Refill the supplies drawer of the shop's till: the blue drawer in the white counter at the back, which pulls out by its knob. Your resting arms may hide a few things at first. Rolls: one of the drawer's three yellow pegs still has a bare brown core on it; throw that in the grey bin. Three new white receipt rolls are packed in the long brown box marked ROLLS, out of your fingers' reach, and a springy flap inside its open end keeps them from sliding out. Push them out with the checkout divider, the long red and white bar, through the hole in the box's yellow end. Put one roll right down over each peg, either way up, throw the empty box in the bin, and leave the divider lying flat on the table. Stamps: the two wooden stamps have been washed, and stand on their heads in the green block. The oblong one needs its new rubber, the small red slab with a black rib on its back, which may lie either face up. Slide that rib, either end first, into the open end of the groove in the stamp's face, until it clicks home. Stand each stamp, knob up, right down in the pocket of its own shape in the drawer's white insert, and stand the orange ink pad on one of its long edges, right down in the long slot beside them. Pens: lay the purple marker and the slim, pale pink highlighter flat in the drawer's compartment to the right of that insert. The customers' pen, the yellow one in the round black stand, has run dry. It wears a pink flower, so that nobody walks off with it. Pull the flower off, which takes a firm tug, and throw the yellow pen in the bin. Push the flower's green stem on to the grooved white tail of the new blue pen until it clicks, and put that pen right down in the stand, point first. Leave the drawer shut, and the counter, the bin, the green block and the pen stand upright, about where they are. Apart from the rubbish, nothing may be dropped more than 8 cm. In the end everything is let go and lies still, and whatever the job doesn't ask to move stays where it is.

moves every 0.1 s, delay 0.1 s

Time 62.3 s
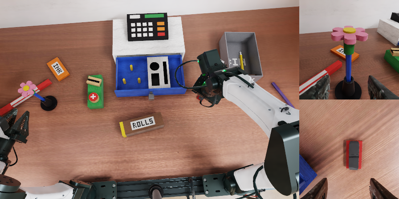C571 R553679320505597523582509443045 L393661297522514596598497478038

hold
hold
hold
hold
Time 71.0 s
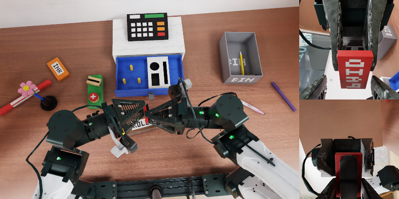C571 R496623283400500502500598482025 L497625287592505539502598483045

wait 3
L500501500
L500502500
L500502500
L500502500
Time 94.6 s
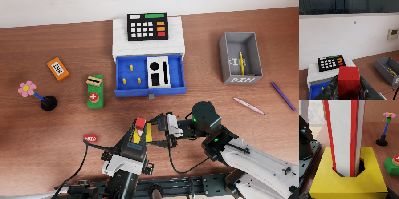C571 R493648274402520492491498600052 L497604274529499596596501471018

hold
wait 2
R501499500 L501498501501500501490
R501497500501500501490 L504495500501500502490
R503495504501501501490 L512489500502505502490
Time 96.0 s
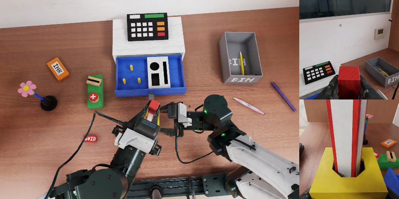C571 R500646286402518508507495600052 L505603285546499589589506454018

R510507513497506498490 L508494513499506495490
R507507508497504498490 L505502509499504496490
R504506505498503499490 L502510507499501496490
R503505503 L502519504
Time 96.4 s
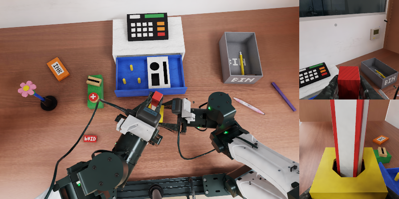C571 R502647289402518512511496599052 L506604289549497587587502451018

R502505502 L502527503
R502504501 L502527503
R502504501 L502524503
R502504501 L502518503
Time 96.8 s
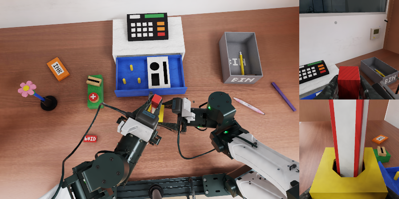C571 R502647289402519512512497599052 L506612289548497587587501452018

R502504500 L502514502
R501504500 L502508502
R501503500 L502506502
R501503500 L502504502
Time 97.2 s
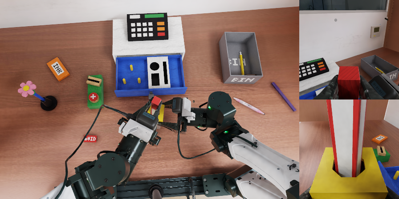C571 R502647289403519512512497599052 L506614289548497588588501452018

R501503499 L502504502
R501503499 L502504502
R501503499 L502504502
R501503499 L502503501
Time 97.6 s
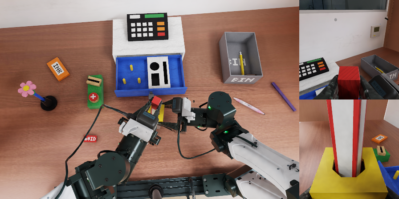C571 R503647289403519513512497599052 L507615289549498587587501451018

L501502501
hold
hold
hold
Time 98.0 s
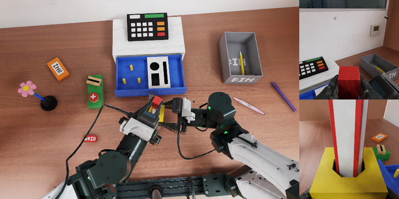C571 R503648289403519513513498599052 L507615290549498587587501451018

hold
R501499500 L502497499501501500490
R501497501 L504494498502502501490
R504495504502502501490 L510488498502505501490
R507493507503503501490 L515483499503509501490
R514492514503507501490 L523480505504513500490
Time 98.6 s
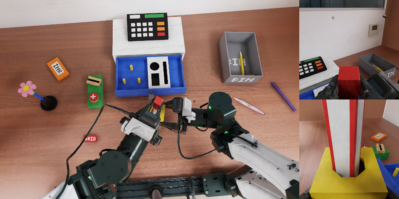C571 R504648290403519514514498599052 L508615290551499586586502449018

R519492520503509501490 L530478509505517500490
R524494524502511500490 L533481514504518500490
R526496525502512500490 L534483516504519499490
R525497525502512500490 L531483517504517498490
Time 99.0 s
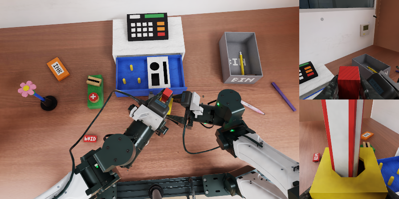C571 R511647298405519526526497596052 L516615296562499579579503439018

R524497523502511500490 L528484517503514498490
R519500518501509500490 L521487515502510498490
R515502514500507499490 L516490514501507498490
R509506510498504499490 L510497511500504498490
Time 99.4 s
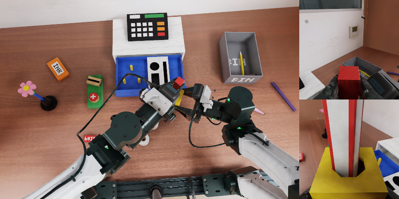C571 R518647304409518537537496593052 L522615302569499572572503431018

R506510507496503499490 L507502510499502497490
R503512506496502499490 L504509508
R501512504496501499490 L501514507498500498490
R500510503496501499490 L500521505
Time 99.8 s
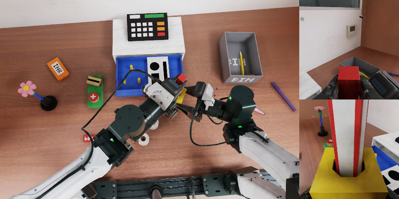C571 R519650305410520538539500592052 L524618305570498571571500430018

R500507502497500499490 L500524505497500500490
R500503501 L501525504
R500503501 L500524503
L500519502
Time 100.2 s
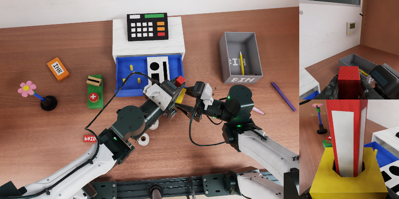C571 R520651306410522538540501592052 L524624306571499571571497429018

L500515501
L499509501
L499505502
R499498500 L499503502
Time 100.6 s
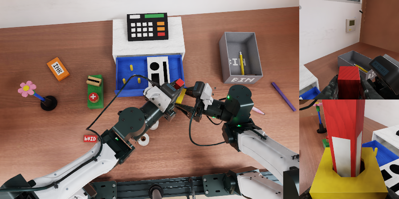C571 R520652306410523538540503592052 L524628306571500570570497429018

R499497500 L499503502
R499497500 L499502502
R499497501 L499502502
R499496501 L499502502
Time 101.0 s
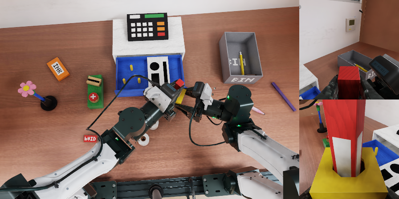C571 R520652306410523538539503592052 L524628306571500570570497429018

R499496501 L499501502
R500497501
R500498501
R500498501
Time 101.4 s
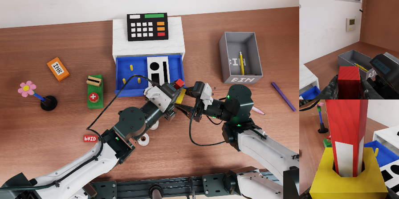C571 R520652306410522537539502592052 L524628306571500570570497429018

hold
hold
hold
R500497500501501500490
R500495500502501500490
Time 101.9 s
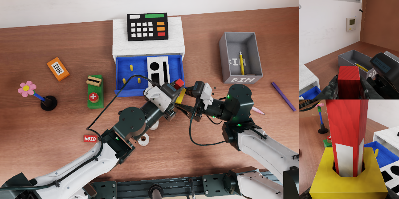C571 R520651306410522537538502592052 L524628306571500570570498429018

R500490499504501501490
R500484499506501501490
R501482498507501501490
R501484498507501501490
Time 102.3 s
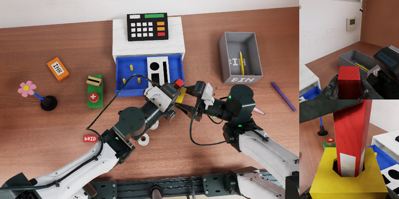C571 R520647306410519539539497592052 L524628306571500571571499429018

R500491497504500501490 L501496498501500500490
R500495497 L501493496503500501490
R500497497 L501477492507500501490
R500497497 L501460488510500500490
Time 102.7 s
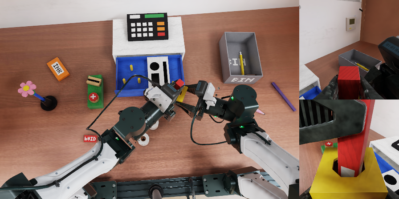C571 R520645306410518539539495592052 L524629306571502570570500429018

R500498498 L500434487510500497490
R500499499 L501412488510500494490
R501501502500503499490 L500394489510500492490
R502503503500504499490 L499387489510500491490
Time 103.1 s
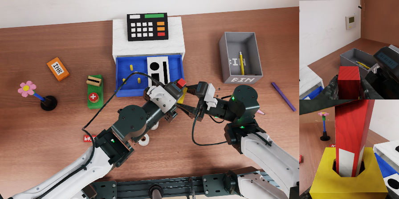C571 R519644304409516537537494593052 L524616303571504570570505429018

R502504502 L499391488508500492490
R501505501 L498395488507500492490
R501505500 L497411488506500493490
R500505499 L496425488506501493490
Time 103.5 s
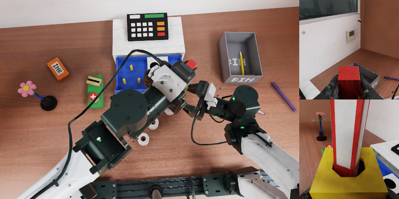C571 R520643305410516539539493592052 L525593303571502571570505429018

R500505498 L497450489505501494490
R499505497 L498466490505501495490
R499505497 L499476491504501496490
R499504497 L499478491503502496490
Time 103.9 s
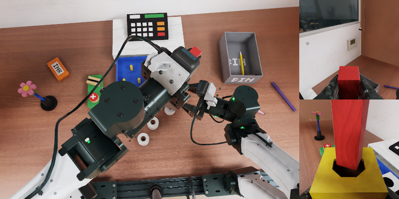C571 R520644306410517541540493591052 L524583302570499571571505430018

R500502498 L500477491503502496490
L500477491504502496490
L499479492503502496490
L498487494502501497490
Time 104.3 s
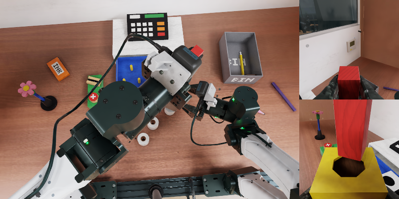C571 R520644305410517541540493591052 L525580301571497571571506429018

L498490496
L499493496
L499495498
L499498499
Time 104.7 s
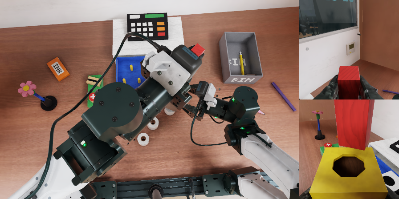C571 R520645305410517541540494591052 L524578300571496570570505429018

hold
hold
hold
hold
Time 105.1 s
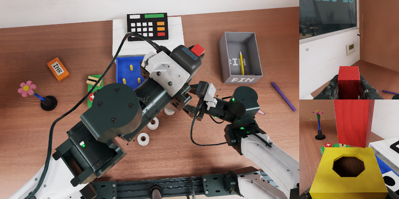C571 R520644305410517540540494592052 L524578300571495570570505429018

R512498502499506498490 L488508501500495506490
R525495504498513496490 L475517502500490512490
R549488508496524493490 L457535499499485523490
R567484512494533490490 L446551497497482531490
